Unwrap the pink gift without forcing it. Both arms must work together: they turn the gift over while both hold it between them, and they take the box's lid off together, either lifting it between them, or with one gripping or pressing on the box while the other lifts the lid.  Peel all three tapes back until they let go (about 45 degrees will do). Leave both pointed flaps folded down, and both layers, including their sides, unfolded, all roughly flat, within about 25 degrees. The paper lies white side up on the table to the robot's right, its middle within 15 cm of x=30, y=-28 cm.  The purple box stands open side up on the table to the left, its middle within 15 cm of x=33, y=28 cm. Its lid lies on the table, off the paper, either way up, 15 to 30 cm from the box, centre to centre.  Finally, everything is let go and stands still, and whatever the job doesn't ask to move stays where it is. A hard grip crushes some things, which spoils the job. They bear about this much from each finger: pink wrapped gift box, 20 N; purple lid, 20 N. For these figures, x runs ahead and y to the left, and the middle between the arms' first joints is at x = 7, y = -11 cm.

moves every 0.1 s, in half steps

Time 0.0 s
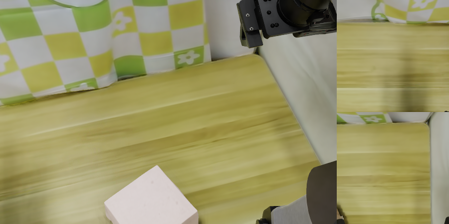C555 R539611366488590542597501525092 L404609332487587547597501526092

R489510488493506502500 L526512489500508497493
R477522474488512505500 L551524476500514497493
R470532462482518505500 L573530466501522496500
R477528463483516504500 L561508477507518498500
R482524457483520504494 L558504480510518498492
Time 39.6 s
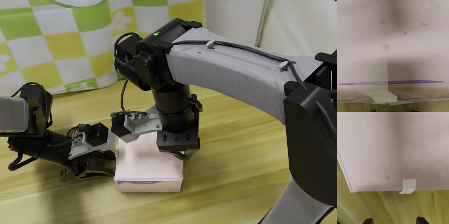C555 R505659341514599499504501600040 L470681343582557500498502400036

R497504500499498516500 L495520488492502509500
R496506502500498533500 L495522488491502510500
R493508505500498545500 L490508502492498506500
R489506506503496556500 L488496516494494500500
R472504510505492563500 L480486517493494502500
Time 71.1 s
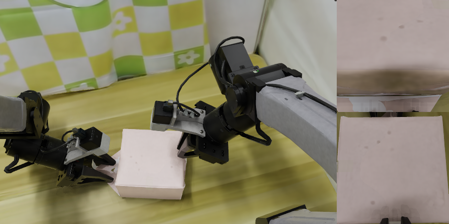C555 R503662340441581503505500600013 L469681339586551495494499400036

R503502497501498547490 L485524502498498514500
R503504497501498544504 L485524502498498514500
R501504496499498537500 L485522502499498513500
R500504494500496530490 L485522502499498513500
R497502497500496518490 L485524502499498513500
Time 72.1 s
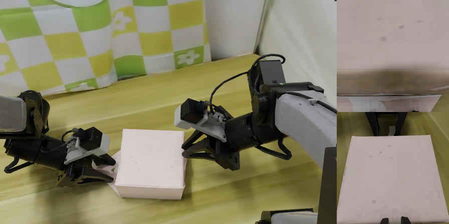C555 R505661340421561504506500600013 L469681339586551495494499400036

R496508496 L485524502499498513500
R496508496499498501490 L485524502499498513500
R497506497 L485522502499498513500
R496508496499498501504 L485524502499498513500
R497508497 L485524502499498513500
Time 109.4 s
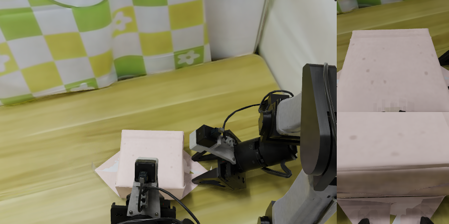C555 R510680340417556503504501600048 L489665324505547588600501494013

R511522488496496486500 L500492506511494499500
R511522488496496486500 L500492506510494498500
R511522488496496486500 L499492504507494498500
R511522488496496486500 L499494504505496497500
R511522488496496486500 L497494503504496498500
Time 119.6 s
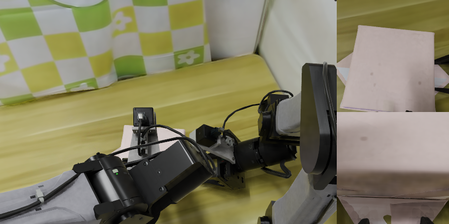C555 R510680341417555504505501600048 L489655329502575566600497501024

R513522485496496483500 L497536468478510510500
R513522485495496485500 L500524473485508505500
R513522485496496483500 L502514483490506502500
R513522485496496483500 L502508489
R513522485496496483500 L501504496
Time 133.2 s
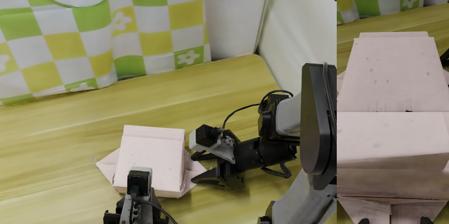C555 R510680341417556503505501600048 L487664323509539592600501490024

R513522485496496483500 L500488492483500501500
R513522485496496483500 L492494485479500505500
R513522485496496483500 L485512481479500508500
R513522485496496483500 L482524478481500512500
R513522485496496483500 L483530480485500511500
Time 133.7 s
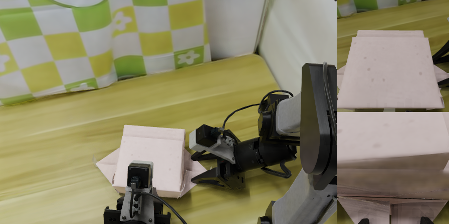C555 R510680341417556503505501600048 L488661320509547588600499490024

R513522485496496483500 L488528484488500508500
R513522485496496483500 L492526488493498505500
R513522485496496483500 L494524492496498504500
R513522485496496483500 L494520495496500504500
R513522485496496483500 L491520498497500506500
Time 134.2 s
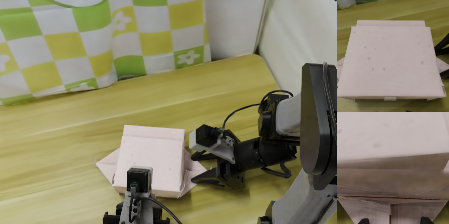C555 R510680341417556503505501600048 L487663319509549587600498490024

R513522485496496483500 L491518498497500506500
R513522485496496483500 L491516498499500507500
R513522485496496483500 L491516498499500507500
R513522485496496483500 L491518498499500507500
R513522485496496483500 L491516498497500506500
R513522485496496483500 L491514498497500506500
R513522485496496483500 L493510499
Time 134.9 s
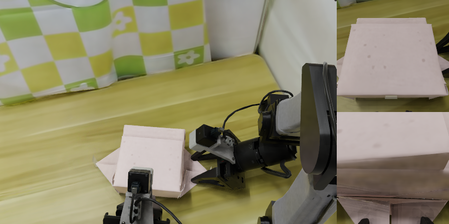C555 R510680341417556503505501600048 L487664319509550586600500490024

R513522485496496483500 L493510499
R513522485496496483500 L496508499
R513522485496496483500 L497504500
R513522485496496483500
R513522485496496483500
R513522485496496483500
R513522485496496483500 L499490507506498500500
R513522485496496483500 L501482514508498500500
R513522485496496483500 L501482525508500500500
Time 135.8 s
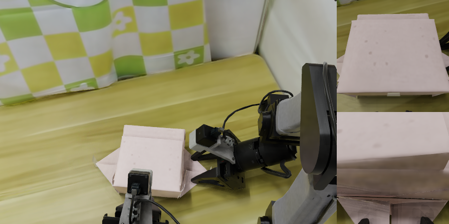C555 R510680341417556503505501600048 L486665318508551586599501490024

R513522485496496483500 L505482537508500500500
R513522485496496483500 L506486541507500498500
R513522485496496483500 L510492536505502497500
R513522485496496483500 L513500525505502497500
R515522486496496483500 L511504518
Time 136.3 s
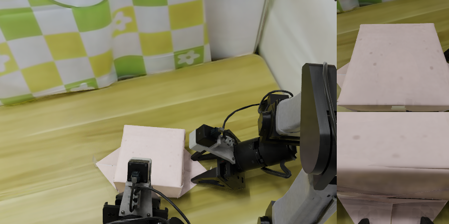C555 R510680341417556503505501600048 L486665324506549587600502492024

R513522485496496483500 L509506511501504499500
R513522485496496483500 L507504507500504500500
R513522485496496483500 L506504505
R513522485496496483500 L506502508
R513522485496496483500 L506500511
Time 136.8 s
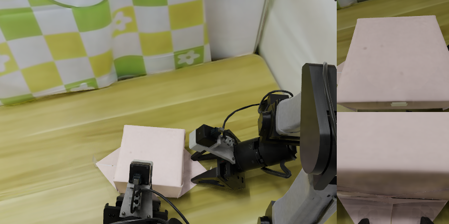C555 R510680341417556503505501600048 L486668324507550586599504490024

R513522485496496483500 L509494514
R513522485496496483500 L509492516
R513522485496496483500 L509492516
R513522485496496483500 L508492518
R513522485495496485500 L508492515
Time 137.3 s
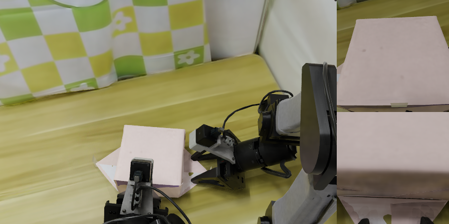C555 R510680341417556503505501600048 L486668325507550586599504490024

R513522485496496483500 L509492514
R513522485496496483500 L508492512
R515522486496496483500 L508492512
R513522485496496483500 L508492512
R513522485496496483500 L508492512
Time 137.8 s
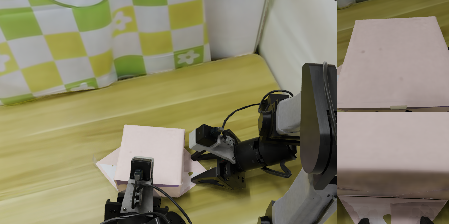C555 R510680341417556503505501600048 L486668326507550586599504490024

R513522485496496483500 L508492509
R513522485496496483500 L507492504
R513522485496496483500 L506494503
R513522485496496483500 L506494503
R513522485496496483500 L506494503
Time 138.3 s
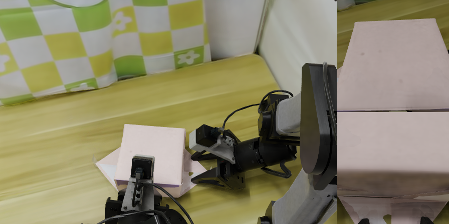C555 R510680341417556503505501600048 L486668326507550586599504489024

R513522485496496483500 L504494501
R513522485496496483500 L504494501
R513522485496496483500 L504494501
R513522485496496483500 L504494501
R513522485496496483500 L503494503
R513522485496496483500 L503494503
R513522485496496483500 L503496503
R515522486496496483500 L503496503
R513522485496496483500 L501496501
R513522485495496485500
R513522485495496485500
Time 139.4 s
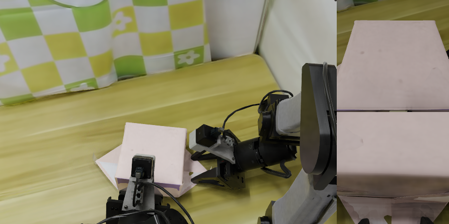C555 R510680341417556503505501600048 L487667326508549587599503489024

R513522485496496483500
R513522485496496483500
R513522485495496485500 L500498503499498499500
R513522485495496485500 L502496504498498496500
R513522485496496483500 L502494507497498497500
R513522485496496483500 L502492507494498497500
R513522485495496485500 L503490508491498498500
R513524485495496485500 L505486510490500499500
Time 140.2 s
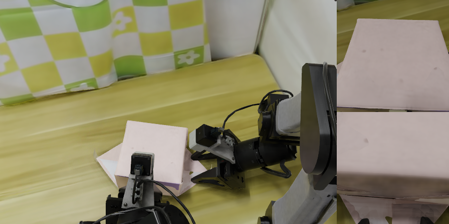C555 R510680341417555504505500600048 L487667327508551586599502490024

R515524484495496485500 L508482509489500501500
R515524484495496485500 L506482508489500501500
R515524484495496485500 L505482507489502501500
R515524484495496485500 L497494500486502506500
R513524482495496485500 L494502497488504508500
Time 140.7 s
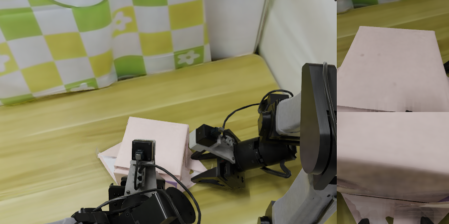C555 R510680341417555504505500600048 L488664330508553585600499492024

R515524484495496485500 L497502495489504506500
R515524484495496485500 L497504495491504508500
R515524484495496485500 L498504493491504508500
R515524484495496485500 L497506492491504508500
R515524484495496485500 L497506492492504506500
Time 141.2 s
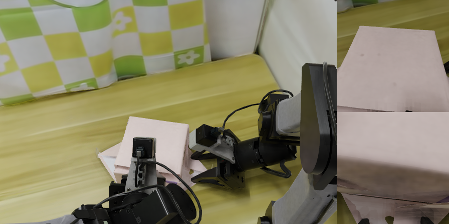C555 R510680341417555504505500600048 L488663331508554584600499492024

R515524484495496485500 L497506492492504506500
R515524484495496485500 L497506492495502506500
R513524482495496485500 L497506495496502504500
R515524484495496485500 L497504495
R515522484495496485500 L498504496
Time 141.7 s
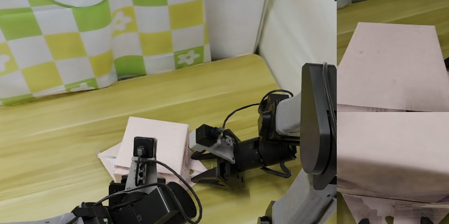C555 R510680341417555504505500600048 L488664330508557582600500490024

R515522484495496485500 L497502497
R515524484495496485500
R515522484495496485500
R515524484495496485500 L492502500514510499500
R515522484495496485500 L486504501525518499500
R515524484495496485500 L487508502534516495500
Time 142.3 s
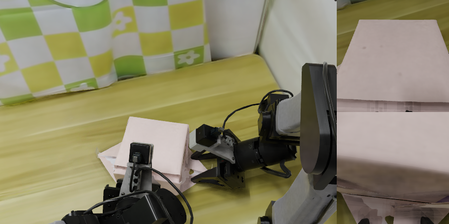C555 R510680341417555504505500600048 L486666329512554584599502485024

R515524484495496485500 L502498507539510492500
R515524484495496485500 L509488516534504492500
R515524484495496485500 L508488521527500494500
R515524484495496485500 L508482524519498493500
R513524482495496485500 L510480525514498491500
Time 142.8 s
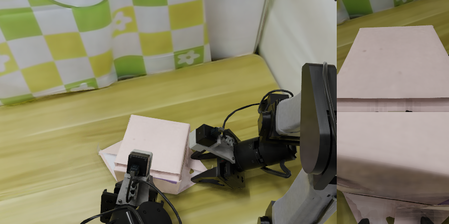C555 R510680341417555504505500600048 L486667330515543589598505481024

R513524482493496483500 L512476529507498490500
R515524481493496483500 L510472533501498490500
R515524481493496483500 L513464539491498492500
R515524481493496483500 L516456542486500495500
R515524481493496483500 L516464530488500495500
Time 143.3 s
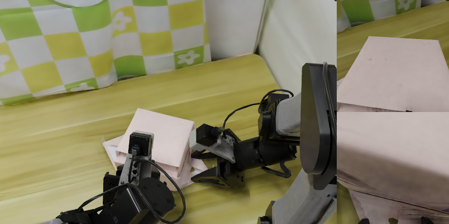C555 R510680341417555504505500600048 L487661336514545588599503483024

R515524481493496483500 L508490512490502499500
R513524479493496483500 L509500508494502497500
R513524479493496483500 L509498508497502495500
R513524479493496483500 L509496508500500494500
R513524479493496483500 L509494508501500493500
